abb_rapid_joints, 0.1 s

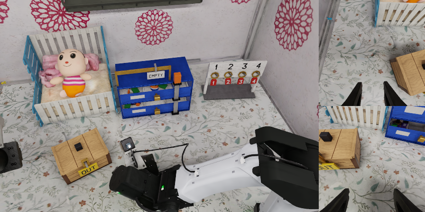R joints 71 96 48 0 42 36, 234 24 89, 80 25 -55, 30 -95 1, 71. L joints 7 59 46 -40 1 0, 280 332 159, 61 5 -79, 10 -100 1, 35. Camera -119 2 745, 65 -12 -76, -18 -98 0
T_ROB_R: MoveAbsJ [70.8,96.2,47.9,-0.2,42.0,36.1], vmax, fine, tool0;
T_ROB_R: g_MoveTo 71.1;
T_ROB_L: MoveAbsJ [7.1,59.3,46.4,-40.4,1.4,-0.3], vmax, fine, tool0;
T_ROB_L: g_MoveTo 35.2;

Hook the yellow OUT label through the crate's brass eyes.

T_ROB_R: MoveAbsJ [69.5,92.3,46.5,-2.2,40.3,35.5], vmax, fine, tool0;
T_ROB_R: g_MoveTo 72.1;
T_ROB_L: g_MoveTo 35.5;
